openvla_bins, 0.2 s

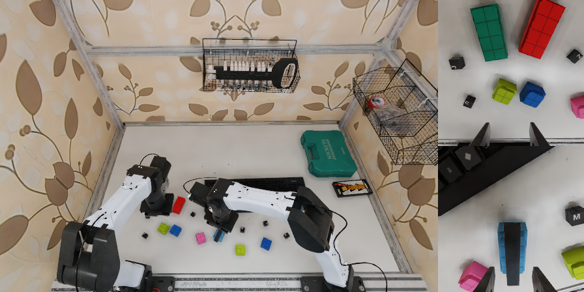R 9 289 855, 2 64 77, 89 35 -31, 35. L -201 239 840, 1 64 77, 100 0 -1, 36. Camera 905, -1 -63 -78

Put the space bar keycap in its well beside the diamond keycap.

128 131 130 128 127 127 97 128 128 128 128 128 128 97
